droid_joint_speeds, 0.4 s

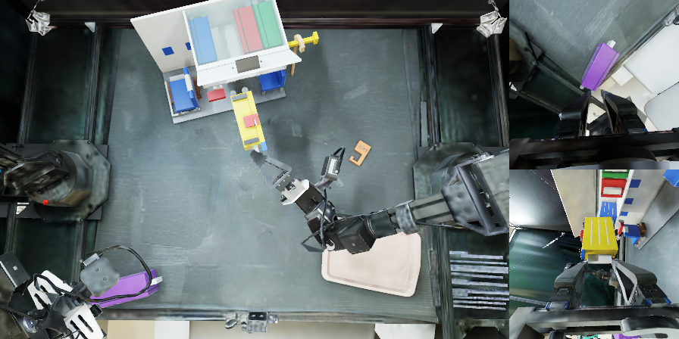R joints 20 21 31 67 -84 51, 30 9 195, 72 68 14, 16 4 -99, 46. L joints -59 -10 25 0 74 -106, -256 326 152, 0 -1 -100, -70 -72 1, 19. Camera -112 0 867, 17 1 -99, 1 -100 -1

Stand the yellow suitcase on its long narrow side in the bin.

[-0.12, 0.06, 0.01, -0.12, 0.04, 0.09, 0.45, 0.00, 0.00, 0.00, 0.00, 0.00, -0.01, 0.68]
